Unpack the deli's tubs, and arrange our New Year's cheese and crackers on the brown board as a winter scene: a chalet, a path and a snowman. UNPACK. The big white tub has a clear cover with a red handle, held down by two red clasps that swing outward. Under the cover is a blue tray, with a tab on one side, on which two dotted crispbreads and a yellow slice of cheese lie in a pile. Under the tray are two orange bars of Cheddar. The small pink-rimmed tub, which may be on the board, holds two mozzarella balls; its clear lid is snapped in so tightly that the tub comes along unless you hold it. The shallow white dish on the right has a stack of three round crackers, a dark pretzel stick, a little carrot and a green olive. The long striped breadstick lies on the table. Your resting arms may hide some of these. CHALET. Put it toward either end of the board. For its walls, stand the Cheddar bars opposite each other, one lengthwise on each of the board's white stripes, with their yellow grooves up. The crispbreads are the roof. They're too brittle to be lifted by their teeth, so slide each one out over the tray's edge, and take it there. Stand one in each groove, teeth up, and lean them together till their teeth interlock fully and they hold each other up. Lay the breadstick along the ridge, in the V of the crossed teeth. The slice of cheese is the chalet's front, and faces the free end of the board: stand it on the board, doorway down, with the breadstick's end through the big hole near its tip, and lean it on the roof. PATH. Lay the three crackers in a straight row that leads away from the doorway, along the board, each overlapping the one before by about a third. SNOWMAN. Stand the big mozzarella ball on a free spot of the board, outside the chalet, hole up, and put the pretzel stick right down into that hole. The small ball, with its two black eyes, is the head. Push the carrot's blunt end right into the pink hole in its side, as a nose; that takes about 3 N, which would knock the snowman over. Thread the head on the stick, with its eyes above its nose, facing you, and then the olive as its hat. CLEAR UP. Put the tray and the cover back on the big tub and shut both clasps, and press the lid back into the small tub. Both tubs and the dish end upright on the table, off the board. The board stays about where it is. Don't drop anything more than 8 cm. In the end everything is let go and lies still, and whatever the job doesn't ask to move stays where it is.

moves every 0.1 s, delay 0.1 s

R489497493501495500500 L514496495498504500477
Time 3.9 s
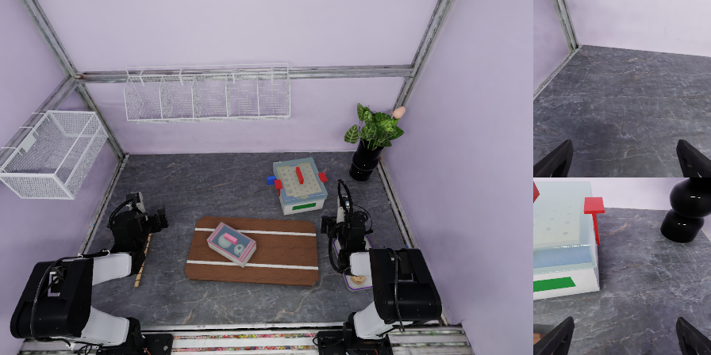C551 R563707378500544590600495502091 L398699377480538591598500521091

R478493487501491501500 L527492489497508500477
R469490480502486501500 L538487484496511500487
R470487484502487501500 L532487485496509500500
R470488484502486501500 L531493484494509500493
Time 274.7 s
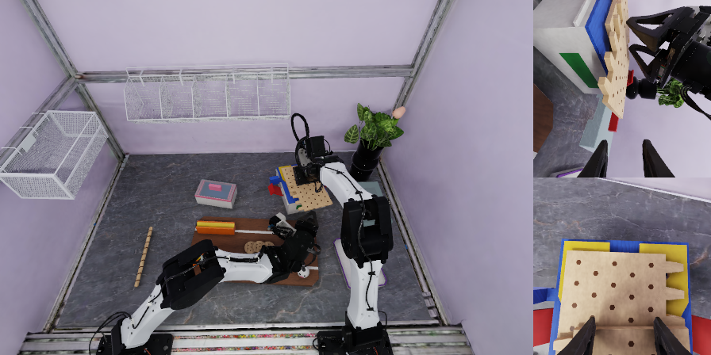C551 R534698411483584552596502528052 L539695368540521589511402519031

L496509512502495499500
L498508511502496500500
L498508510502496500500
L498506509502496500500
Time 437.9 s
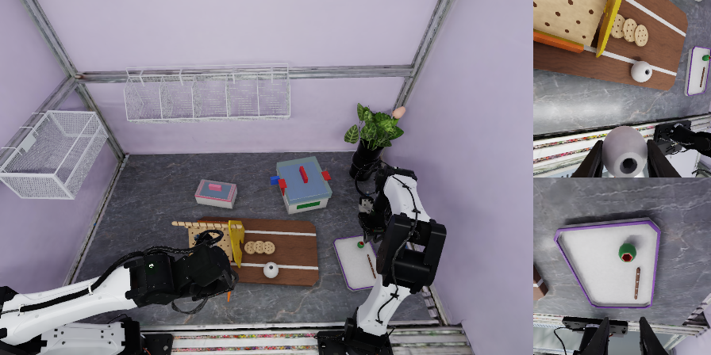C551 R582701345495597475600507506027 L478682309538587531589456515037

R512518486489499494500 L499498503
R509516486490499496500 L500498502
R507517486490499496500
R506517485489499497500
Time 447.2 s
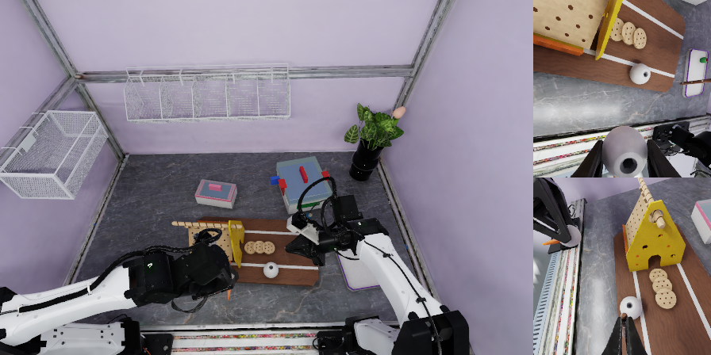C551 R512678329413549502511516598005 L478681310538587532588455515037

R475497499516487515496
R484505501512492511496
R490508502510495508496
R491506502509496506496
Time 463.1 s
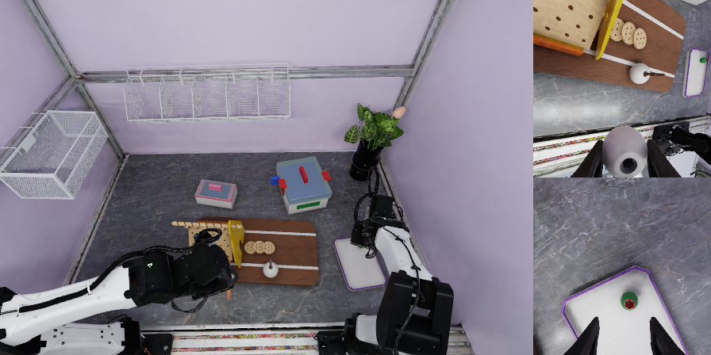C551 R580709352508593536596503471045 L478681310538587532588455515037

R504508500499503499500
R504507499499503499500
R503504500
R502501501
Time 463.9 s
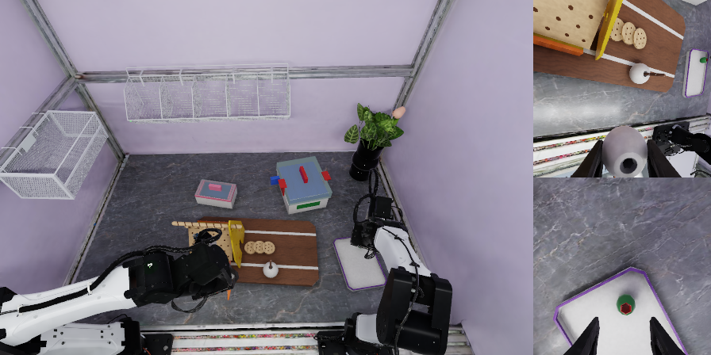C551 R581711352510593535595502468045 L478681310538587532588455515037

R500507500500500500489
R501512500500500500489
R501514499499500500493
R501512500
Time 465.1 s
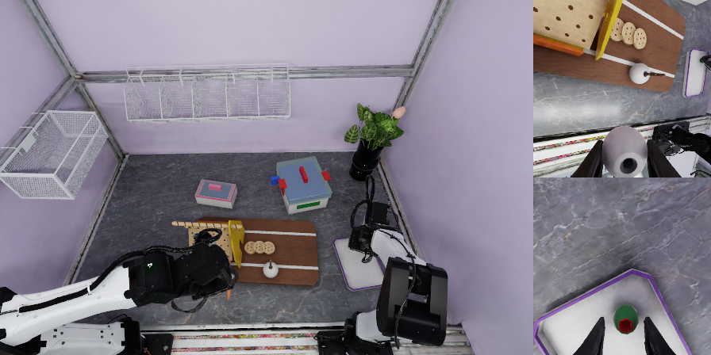C551 R581719352510594534595502468035 L478681310538587532588455515037

hold
hold
hold
hold
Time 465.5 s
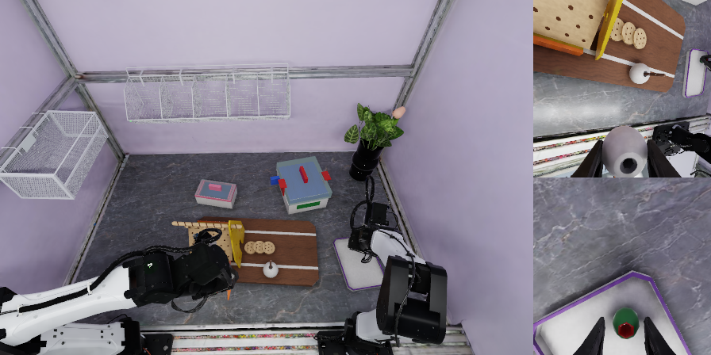C551 R581719352510593534595502468035 L478681310538587532588455515037

hold
R500501499500500500465 L501515503498500507490
R500500499500499500465 L502529506496500515490
R500500499500499500479 L509529512496500518490
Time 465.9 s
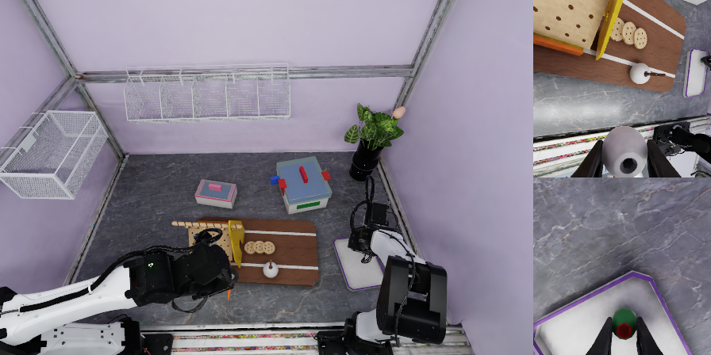C551 R581720352510593534595502468022 L478683310536588532589458516037

R500500500500499500479 L516518516498500518490
R499500500500499500479 L521503519500500514490
L522498519501501512490
R499485499 L517502517500501513490
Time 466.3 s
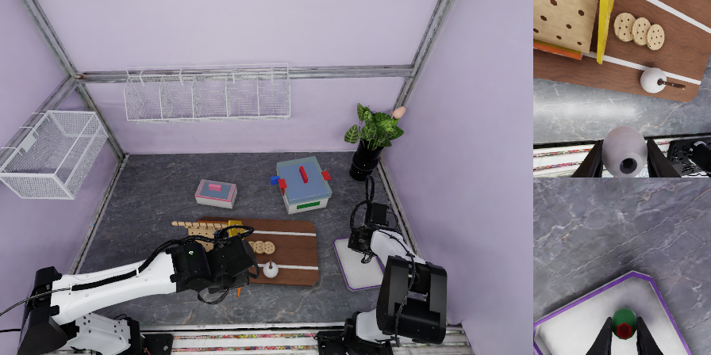C551 R581720352510593534595502468022 L484689315521594528595473518037

R499470499 L513506516500501515490
R499463499 L508507513500501514490
R494456500503496500490 L509508513499501514490
R489457496503493500490 L510508514499501515490
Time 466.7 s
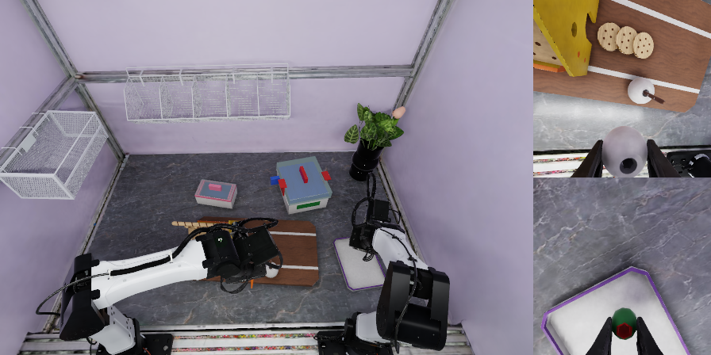C551 R581714352510593534595502469022 L491690320513595528597482517037

R477467486504486501490 L516504517500501514490
R467474482505481501490 L519501518501501511490
R459481480506476502490 L519492516503501505490
R456488476505474502490 L519485515504500500490
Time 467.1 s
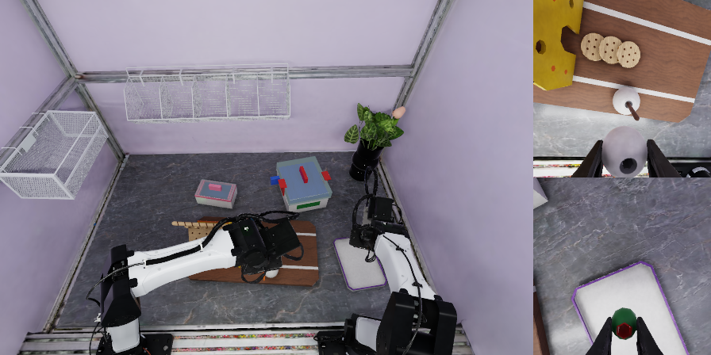C551 R576704349507591542598502480022 L500689325506596528598489516037

R456491476505474502490 L513489512504500498490
R456489476506474502490 L510496509504500498490
R456488477507474502490 L500511504501500503490
R457488477507474503490 L494519501499500506490
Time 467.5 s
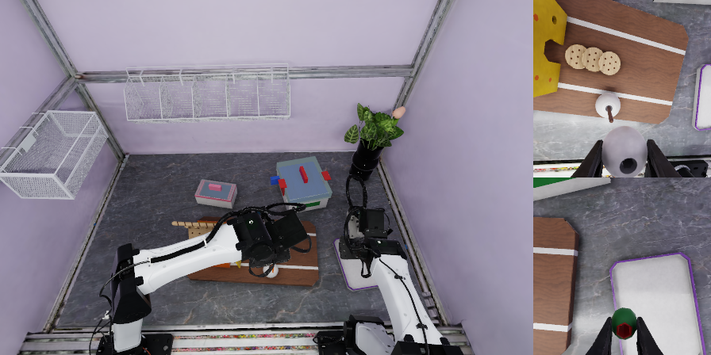C551 R563701342495588548600503506022 L505684328511594531597484516037

R457489477506474503490 L493520500499500506490
R458489477506474503490 L493517500499500506490
R470493483504481502490 L496512502500500504490
R473494484503483502490 L498509502500500503490
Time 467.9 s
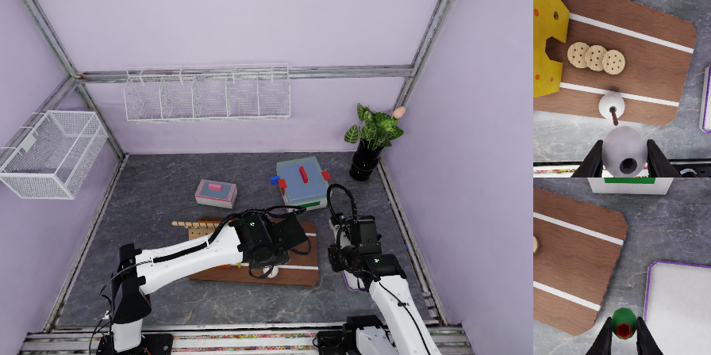C551 R551697336481583552595503531022 L504687328508595531598486516037

R475495485503485502490 L497509502500500504490
R473494484504484502490 L496509502500500504490
R480495488503488503490 L496508502500500504490
R484496490502490502490 L497508501500500504490
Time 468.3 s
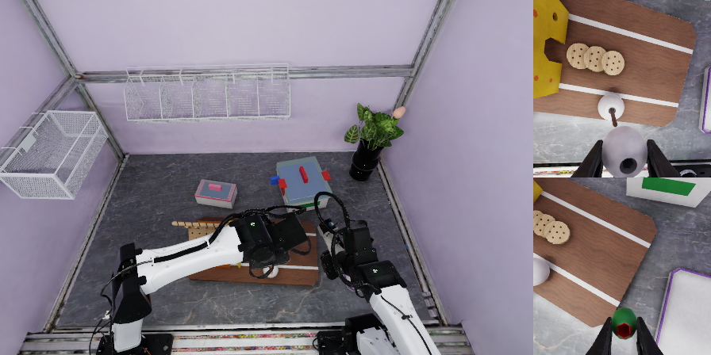C551 R544696333472581552589502545022 L504688328508595531598486516037

R485498491502491502490 L498505500
R484498490502491502490 L499502500
R485497491502492503490
R487496493503493503490 L499498499
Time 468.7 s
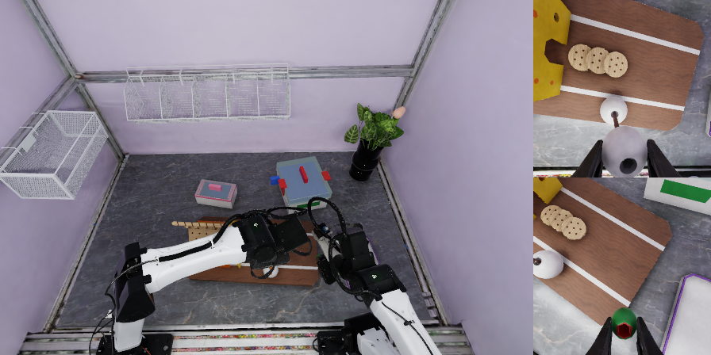C551 R540696330468580551585501552022 L504690329506595531598489516037

R487497494502493502490
R487496494503493502490
R488495495503493503490 L501498499
R492495497503496502490 L501498499
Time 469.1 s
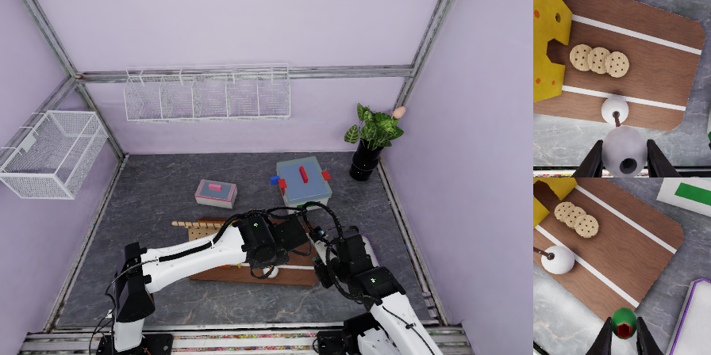C551 R537696328465579549582501557022 L503690329505595531598489516037

R494495499503497502490 L501498500
R494495500502498502490 L501498500
R496495501502499502490 L501498500
R496494501502499502490 L501498500
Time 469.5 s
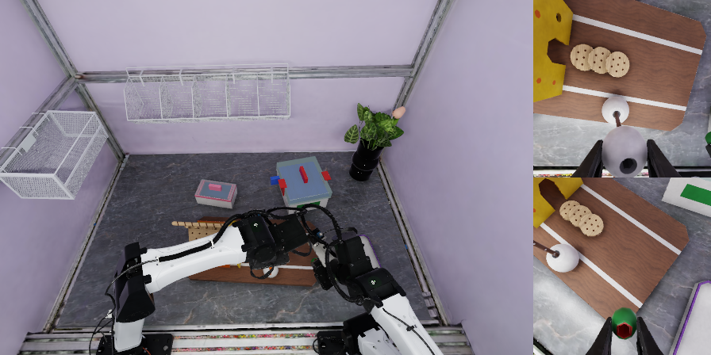C551 R536696327463579549581501559022 L503690329505595531598490516037

R497494501502499502490 L501498500
R497494502502499502490 L501498500
R497495502502499502490 L501498500
R497496501 L501498500
R498496501 L501498500
R499498500 L501498500
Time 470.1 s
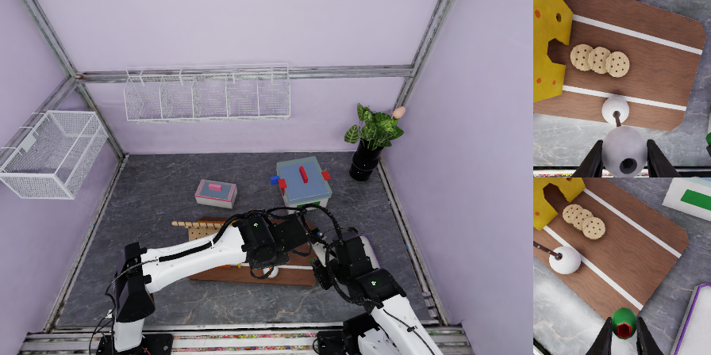C551 R535695328462578550580501560022 L503690329505595531598490516037

hold
hold
hold
hold
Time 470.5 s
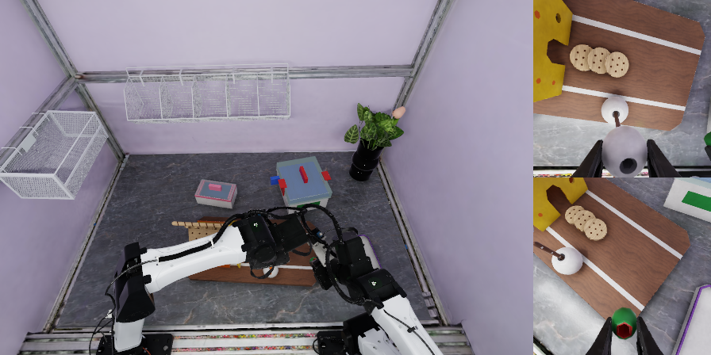C551 R535695328461578550580502560022 L503689329505595531598489516037

L503498501501500498490
L506496502501501496490
L505500502501501496490
L504503501
L502504500
L498506498499500500490
L496506497
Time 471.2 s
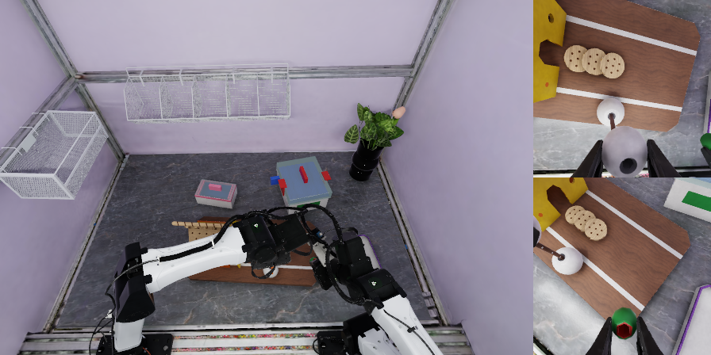C551 R535695328461578550580502560022 L505690329507595532598487515037

L494508497499500502490
L493509496
L495505497
L496504497
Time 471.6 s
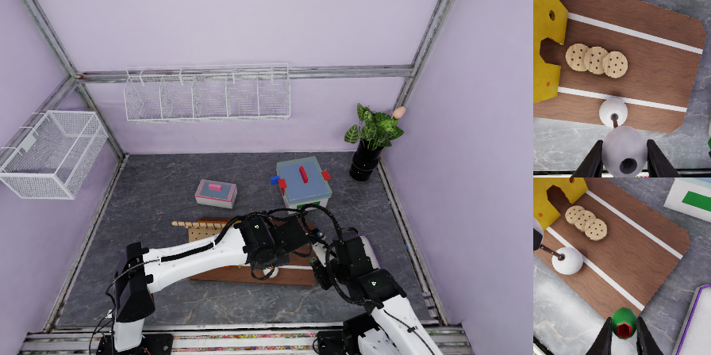C551 R535695328461578550580502560022 L504692329506595531598489515037

L497501499
L497501499
L497501499
L497501498
L498500498
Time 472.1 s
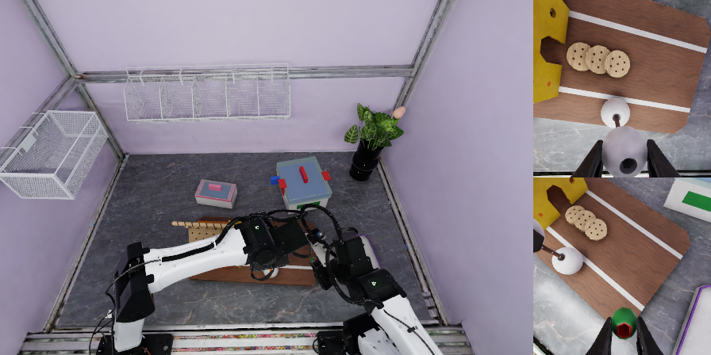C551 R535695328461578550580501560022 L503693329505595531598490516037

L499498499
L500496500
L500498500
hold
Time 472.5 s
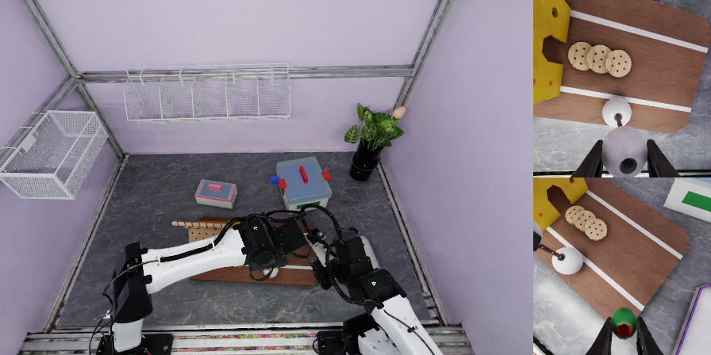C551 R535695328461578550580501560022 L503693329505595531598489515037

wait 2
L501501500
L502500501500500499490
L503502501
L503503501
L502505500
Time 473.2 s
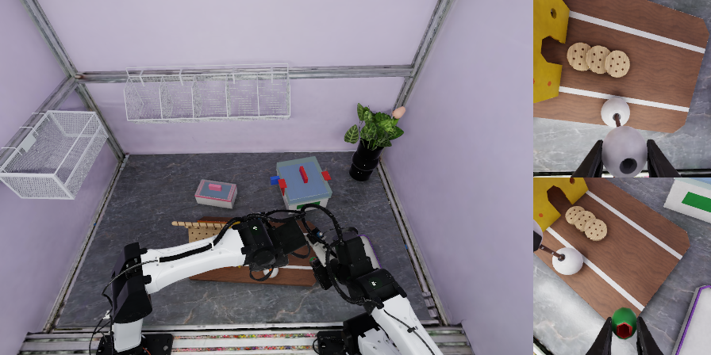C551 R535695328461577550580501560022 L503692329506595531598488515037

L502506500
L500506500
L499506499499500501490
L499505499
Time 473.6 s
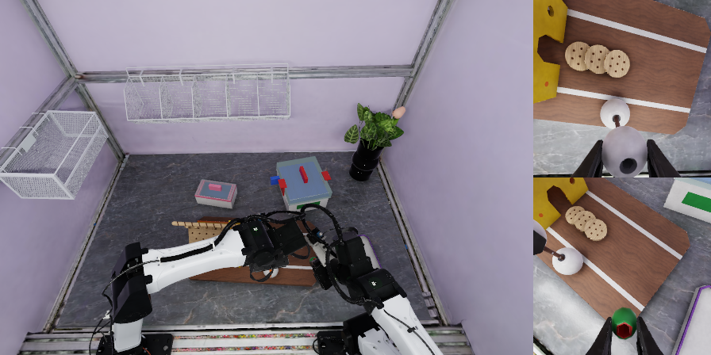C551 R535695328461577550580501560022 L503694329506595531598489515037

L500502499
L500502500
L500502500
L500502499
L500502499
L500502500
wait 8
L504500501500500499490
L506500503501500498490
L506503503
L505506502
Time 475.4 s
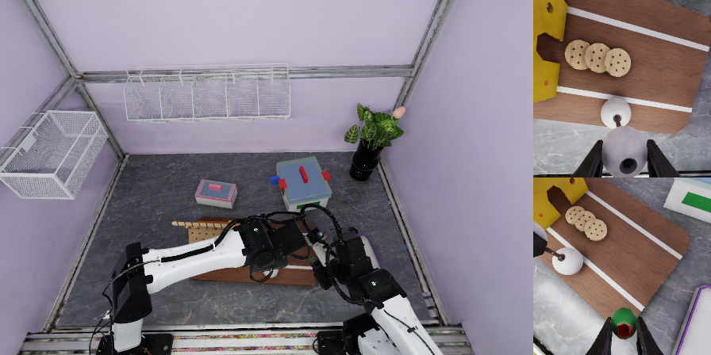C551 R535695328461577550580501560022 L503694328506595531598488515037

L504510502
L502514501
L501516501
L501515501
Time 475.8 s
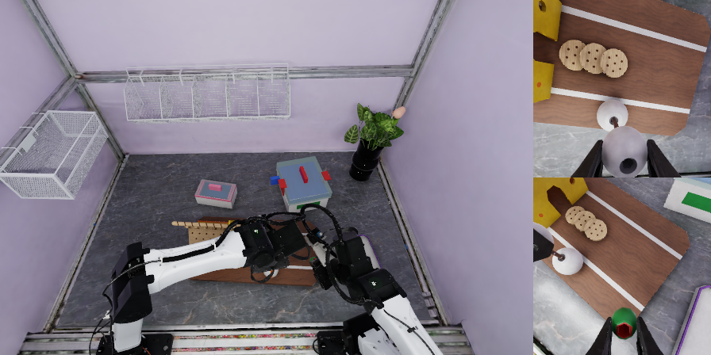C551 R535695328461577550580501560022 L504696329508595532598487515037

L501515501
L501515501
L501516501
L501515501
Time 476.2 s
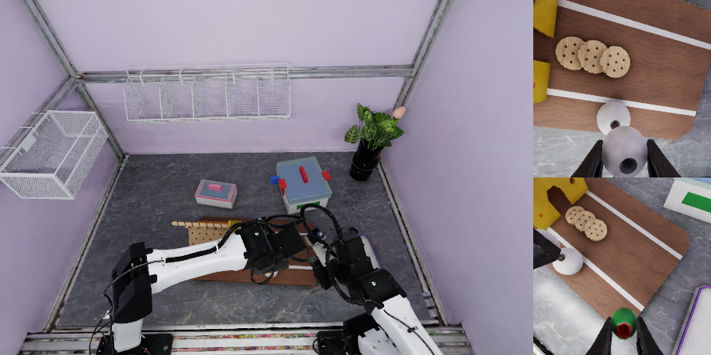C551 R535695328461577550580501560022 L504699329508595532598487515037

L501515502
L501515502
L501513502
L499513501500500502490
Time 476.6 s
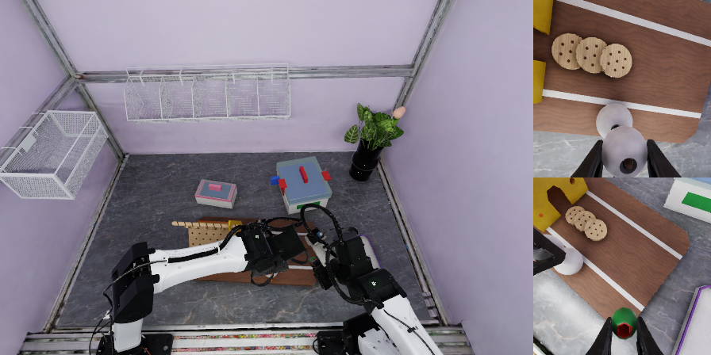C551 R535695328461577550580501560022 L504702329508595532598487515037

L497513500
L496514499499500503490
L496512500
L498508500
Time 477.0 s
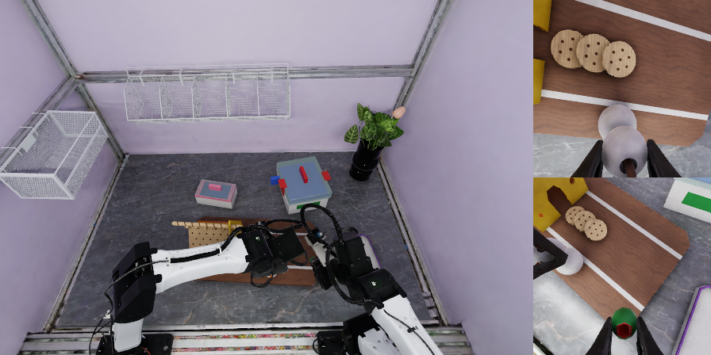C551 R535695328461577550580501560022 L504704328507595531598488515037

L498507500
L498507501
L498507501
L498507501
L498506500
L499505500
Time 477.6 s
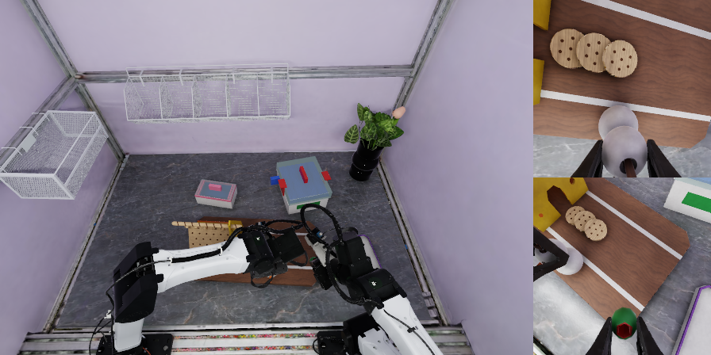C551 R535695328461577550580501560022 L503705328506595531598489515037

L499502500
hold
hold
hold
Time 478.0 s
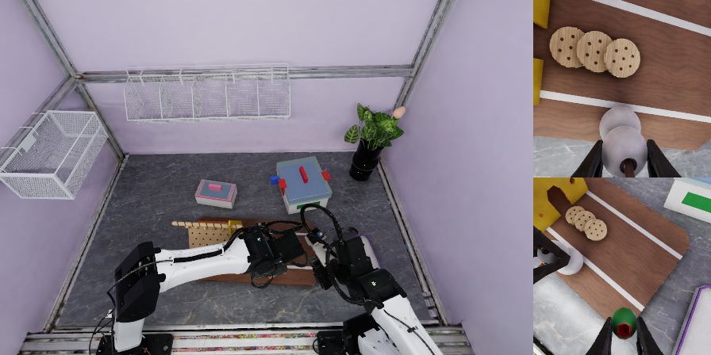C551 R535695328461577550580501560022 L503706328506595531598489516037

hold
L500499500500500500535
L500499500500500500535
L500499500500500500530
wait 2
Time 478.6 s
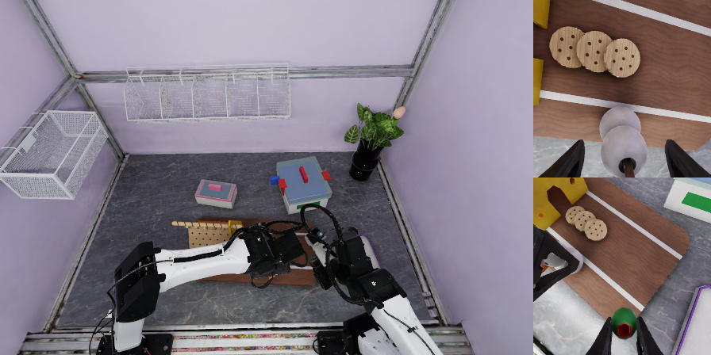C551 R535695328461577550580501560022 L503706328506595531598489516071

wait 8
L498494499
L494490497500500501500
L493483496
L491476495500500501500
L489464494500500501500
L487456493500500501500
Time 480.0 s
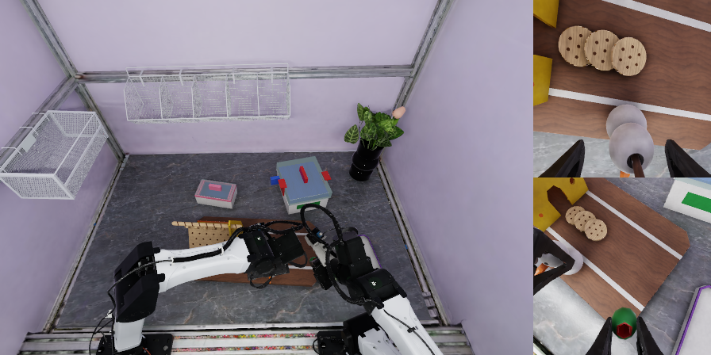C551 R535695328461577550580501560022 L501705328503596529598492516071

L486448492501502500500
L485444492502504499500
L486454492502504500500
R494503497495499498490 L484456491504509499500
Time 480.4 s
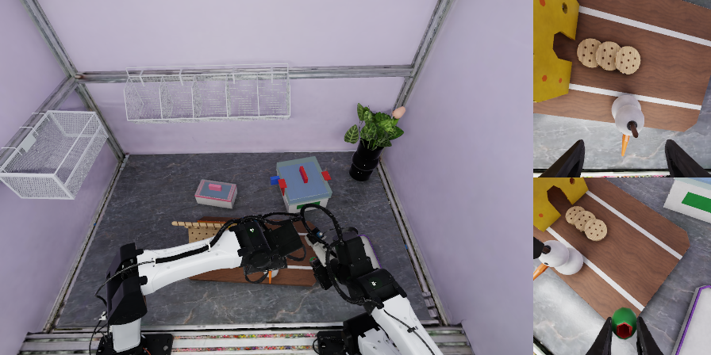C551 R535695328461577550580501560022 L500692327504595530599491514071

R488506493490498496490 L481456490505513499500
R484507490488498495490 L479455490506515499500
R481502493487499494490 L471458488508518500500
R480494495488501493490 L464465486508520502500
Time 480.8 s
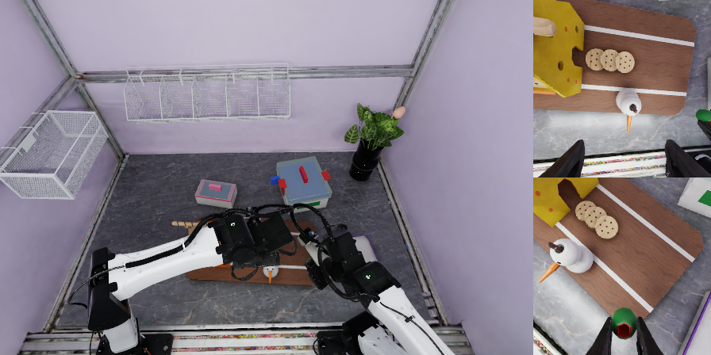C551 R530695326462582542576503564022 L496679325510594533599488503071

R484489498491502495490 L467477488507518504500
R482489500492502495490 L465483489508519505500
R481493497491502493490 L463488489509520506500
R483495496492501493490 L467493491508517506500
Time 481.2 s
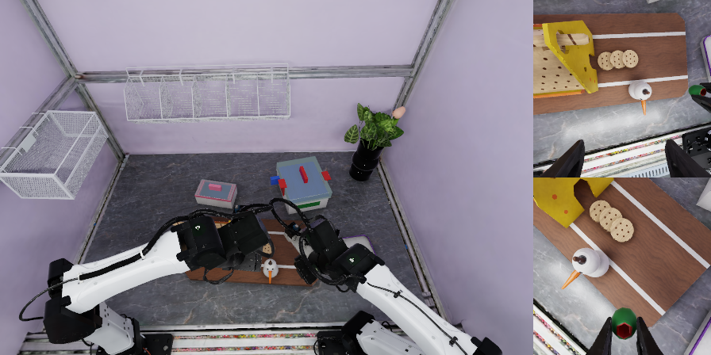C551 R524692326464587535575504566022 L487672322515592536599490487071

R480496497492501492490 L466491493509517504500
R480497498492501491490 L463494494509518505500
R482499498493501492490 L467498494508516505500
R481499499495501492490 L476506495505511506500
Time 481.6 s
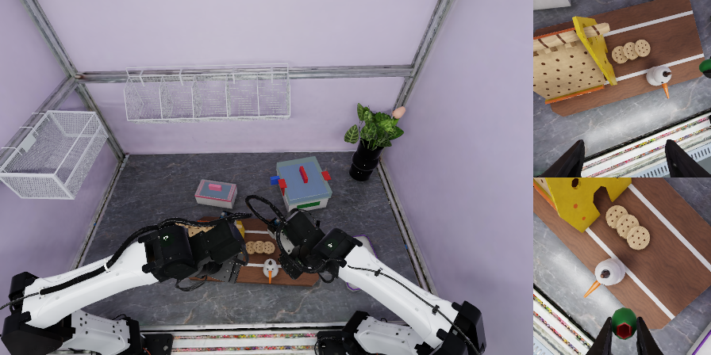C551 R513688326470591527572504569022 L473671318516591539594498467071

R483499499496501492490 L486514497502506507500
R484499500496501493490 L490519498500503507500
R487499503498502497490 L495511500500502504500
R492499503500502499490 L498504501
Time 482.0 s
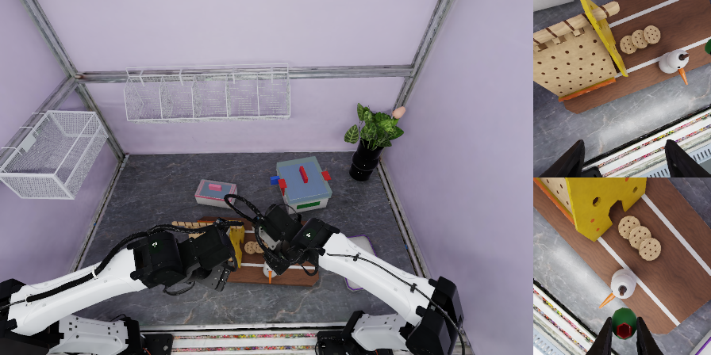C551 R506686327473593524571502570022 L468675316512592538592504460071

R492498503
R492502504501501500490
R494507505501502501490
R497510503
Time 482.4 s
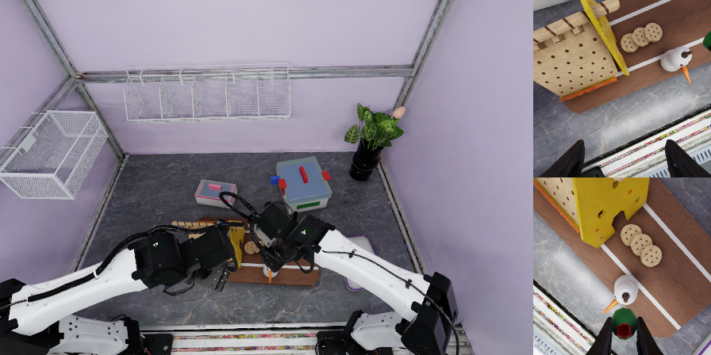C551 R503684328472593525571502570022 L468675316512592538591505459071

R499513501
R503516498498502497490
R505518496498501496490
R506517496498501496490 L500498501
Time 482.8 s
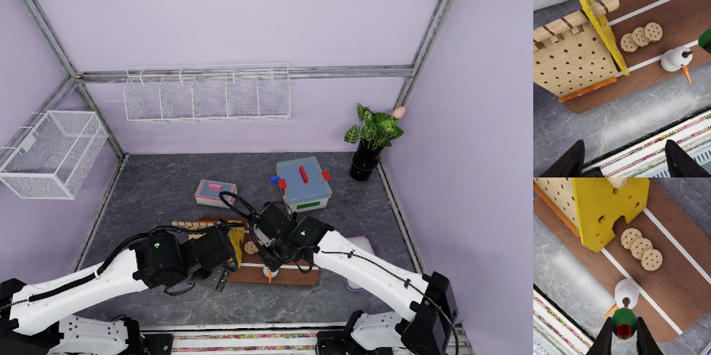C551 R502685329471592526571503570022 L468676316512592538591505459071

R505516496498501496490
R504513497498501497490
R503510497498501497490
R503511497498501497490
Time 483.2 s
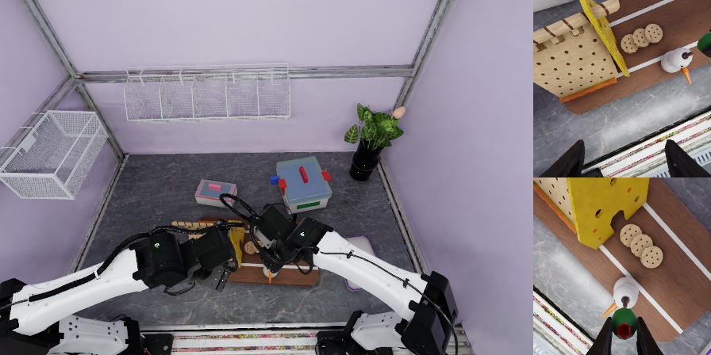C551 R503687328472593525571502570022 L468676316512591539591505459071

R502510497498501498490
R503510497498501498490
R502510498
R501507499
R500504500
hold
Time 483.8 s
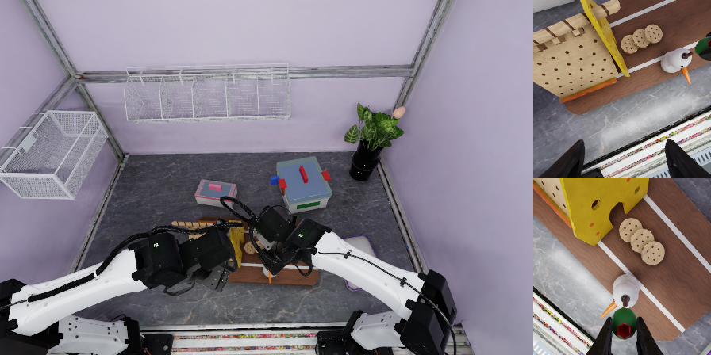C551 R503689328474594524572502569022 L468675316512591539591505459071

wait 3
R500500500
R499501501501500500490
R499503501
R499505501
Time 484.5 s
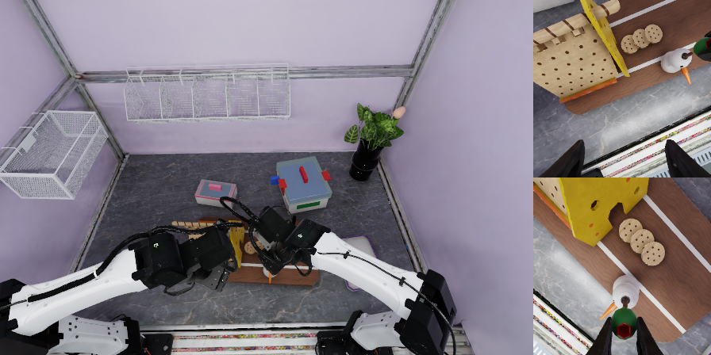C551 R503689328474593524572502569022 L468675316512591539591505459071

R500506501
R499507501
R500506500
R501505499
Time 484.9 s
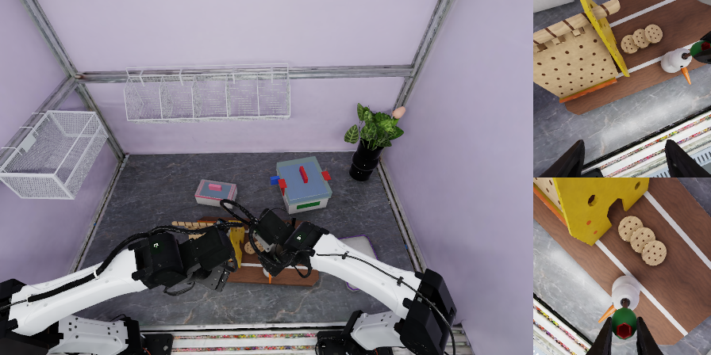C551 R504692328475594524572501569022 L468675316512591539591505459071

hold
hold
R499496501
R499496501
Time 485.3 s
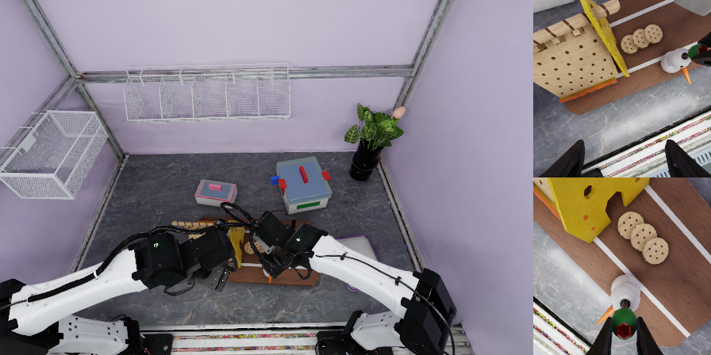C551 R504694327475594524572501569022 L468675316512591539591505459071

R499496501
R500496500
R500496500
R500497500
hold
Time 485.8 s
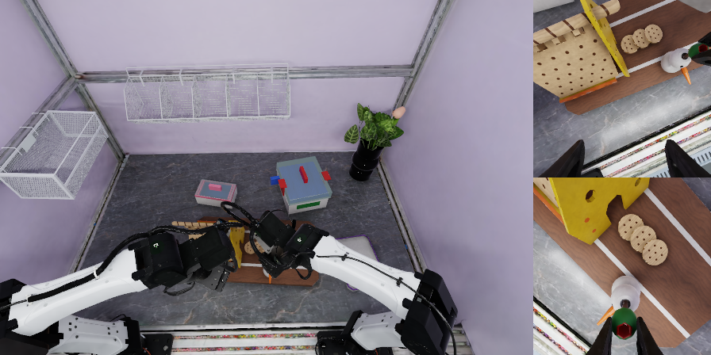C551 R504693327474593525572501569022 L468675316512591539591505459071

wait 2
R500500501
R500500502
R500501502
R500501502
R500502503
R499503503
R499505502
R499506502
R501508501
